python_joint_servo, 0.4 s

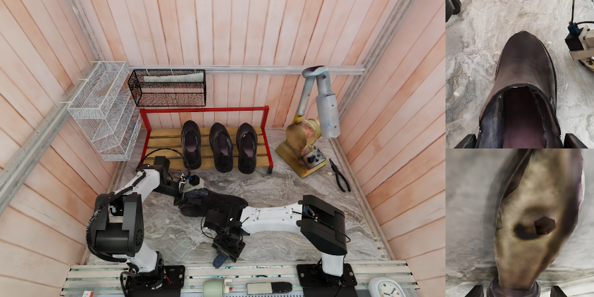R joints 71 113 71 -44 -18 106, 67 58 14, -27 17 -95, -56 -83 1, 52. L joints -1 92 54 -50 56 87, 262 160 115, 1 -83 -57, -100 -1 0, 68. Camera -120 78 871, 64 -2 -77, -1 -100 1
right.servo_j([1.240, 1.966, 1.245, -0.771, -0.307, 1.848])
right.gripper.move(0.052)
left.servo_j([-0.024, 1.602, 0.944, -0.878, 0.969, 1.524])
left.gripper.move(0.068)

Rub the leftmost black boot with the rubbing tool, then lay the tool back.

right.servo_j([1.238, 1.936, 1.190, -0.699, -0.286, 1.978])
right.gripper.move(0.009)
left.servo_j([-0.027, 1.608, 0.940, -0.873, 0.943, 1.521])
left.gripper.move(0.027)
